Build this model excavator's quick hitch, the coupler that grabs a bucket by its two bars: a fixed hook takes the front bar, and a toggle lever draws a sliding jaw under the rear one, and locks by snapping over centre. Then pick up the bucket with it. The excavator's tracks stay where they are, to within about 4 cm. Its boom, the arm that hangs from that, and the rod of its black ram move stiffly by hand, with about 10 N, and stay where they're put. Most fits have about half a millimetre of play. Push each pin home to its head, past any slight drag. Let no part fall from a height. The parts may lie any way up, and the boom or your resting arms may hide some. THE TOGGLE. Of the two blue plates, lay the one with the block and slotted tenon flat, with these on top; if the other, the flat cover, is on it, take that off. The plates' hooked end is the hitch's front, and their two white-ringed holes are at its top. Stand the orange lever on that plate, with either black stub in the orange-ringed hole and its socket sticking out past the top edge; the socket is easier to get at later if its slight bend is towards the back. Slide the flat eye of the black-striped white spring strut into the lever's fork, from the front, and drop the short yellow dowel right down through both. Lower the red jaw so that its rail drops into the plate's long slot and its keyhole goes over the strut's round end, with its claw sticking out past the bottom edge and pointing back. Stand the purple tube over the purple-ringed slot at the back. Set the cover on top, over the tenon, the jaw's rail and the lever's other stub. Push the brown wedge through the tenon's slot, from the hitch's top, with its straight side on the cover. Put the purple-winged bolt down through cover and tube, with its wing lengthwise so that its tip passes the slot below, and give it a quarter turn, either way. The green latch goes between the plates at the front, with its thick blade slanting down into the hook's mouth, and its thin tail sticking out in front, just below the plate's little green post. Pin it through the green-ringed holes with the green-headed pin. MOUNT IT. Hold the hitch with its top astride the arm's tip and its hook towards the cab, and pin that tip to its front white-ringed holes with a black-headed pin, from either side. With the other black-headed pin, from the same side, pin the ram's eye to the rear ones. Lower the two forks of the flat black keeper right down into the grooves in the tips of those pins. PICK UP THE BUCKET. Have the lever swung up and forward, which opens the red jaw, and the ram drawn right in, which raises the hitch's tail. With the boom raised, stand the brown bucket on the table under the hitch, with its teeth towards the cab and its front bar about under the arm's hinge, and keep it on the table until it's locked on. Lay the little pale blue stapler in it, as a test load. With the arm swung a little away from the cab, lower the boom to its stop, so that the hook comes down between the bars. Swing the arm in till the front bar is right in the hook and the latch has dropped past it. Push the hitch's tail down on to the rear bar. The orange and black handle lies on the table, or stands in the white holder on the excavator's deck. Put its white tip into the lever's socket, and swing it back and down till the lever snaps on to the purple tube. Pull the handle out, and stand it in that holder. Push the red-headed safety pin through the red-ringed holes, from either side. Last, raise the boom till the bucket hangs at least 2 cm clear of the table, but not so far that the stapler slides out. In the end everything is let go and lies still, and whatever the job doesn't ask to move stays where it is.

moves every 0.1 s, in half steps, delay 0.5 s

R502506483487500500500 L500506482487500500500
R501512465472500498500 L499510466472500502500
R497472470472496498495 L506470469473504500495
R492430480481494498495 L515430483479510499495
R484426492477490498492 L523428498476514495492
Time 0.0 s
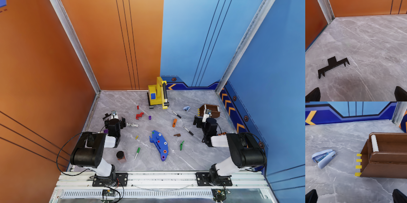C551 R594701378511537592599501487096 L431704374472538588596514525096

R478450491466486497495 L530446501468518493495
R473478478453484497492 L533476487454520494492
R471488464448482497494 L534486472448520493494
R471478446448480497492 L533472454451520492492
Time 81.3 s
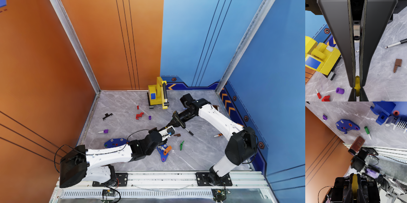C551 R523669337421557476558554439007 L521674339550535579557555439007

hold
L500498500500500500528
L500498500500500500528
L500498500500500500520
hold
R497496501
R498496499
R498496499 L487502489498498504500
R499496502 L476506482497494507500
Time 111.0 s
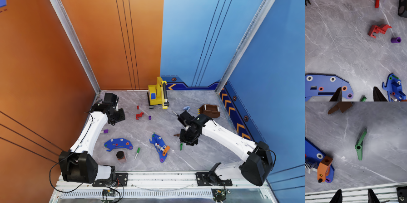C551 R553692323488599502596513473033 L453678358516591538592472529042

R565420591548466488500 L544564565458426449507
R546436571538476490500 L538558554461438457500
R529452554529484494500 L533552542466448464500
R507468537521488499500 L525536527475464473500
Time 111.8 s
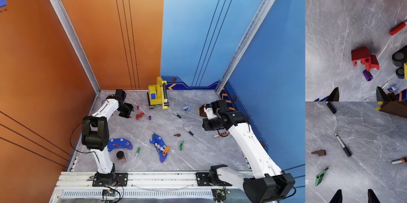C551 R583673342495592540599501510033 L464700380535591523529466589049

R492484525513498504500 L509502500493498492500
R491484522512498503500 L508504497492500494500
R494488517510500503500 L508504497492500494500
R497492512505500503500 L505506494494500495500
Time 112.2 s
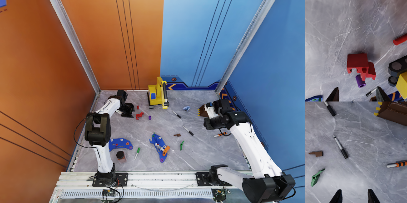C551 R585671343495591541599499514033 L465704383539590522516470594049

R497496505 L503504490493500497500
L502502492
L498502495
L498502499
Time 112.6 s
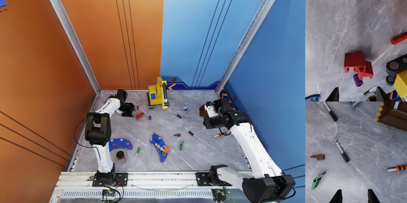C551 R584670345494589545599499515033 L466703384540589522514470594049

hold
hold
hold
L503506512504498500500
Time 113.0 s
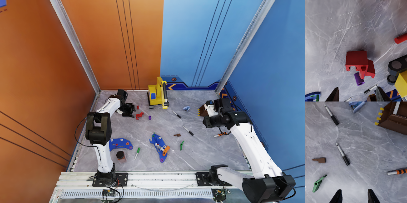C551 R583669347493588547599500515033 L467704383541589520514473595049

L507514521507498499500
L516532523507498499500
L523548518504498500500
L523552511
L525552503
L522544500499502502500
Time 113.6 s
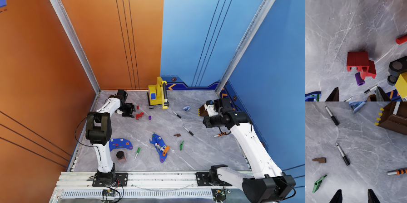C551 R583669347493588547599500515033 L467704383542589519513473595049

L517538497498502504500
L509528495
L507524495
L506524492
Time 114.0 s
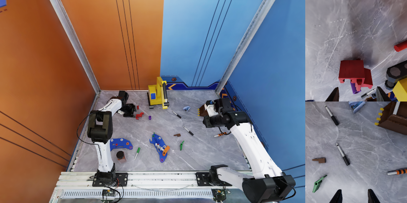C551 R583669347493588547599500515033 L468709386542588522511471595049

L506524492
L506524492
L506524492
L504524491
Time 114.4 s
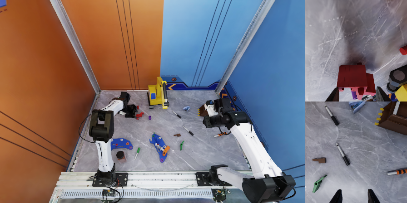C551 R583669347493588547599500515033 L470712387542588521511472595049

L501524489
L502524487496502505500
L502524487496502505500
L500524487494502504500
L500524487494502504500
L500522487494500504500
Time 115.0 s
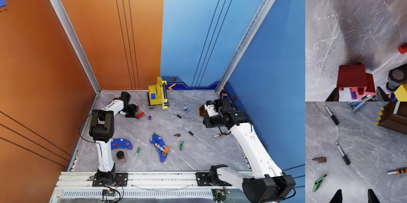C551 R583669346493588547599500515033 L471712388543588522511470595049

L499516484494502504500
L496510480492502503500
L490494475492502503500
L484478473490504502500
L473456474495502502500
L462430482501500503500
L468430487
L477430498511500501500
L486438506513502500500
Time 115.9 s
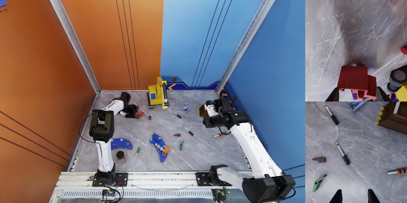C551 R583669346493588546599500515033 L470713386542588520511472595049

L492446507513502500500
L492452507511502501500
L492450507511502501500
L493454510511502501500
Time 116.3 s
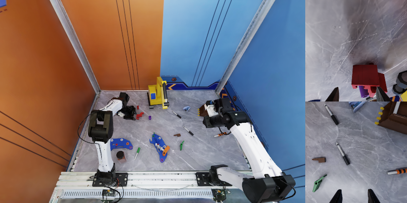C551 R583669346493588546599500515033 L468712382541590515512478597049

L494468508509500500500
L496486505
hold
L501508498
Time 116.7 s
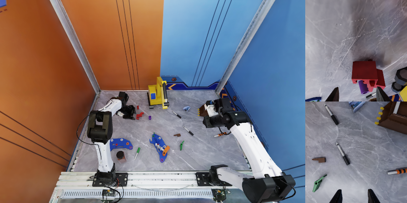C551 R583669346493588546599500515033 L467709382541590516512477597049

L500508500
L500506500
L502506501
L500506500
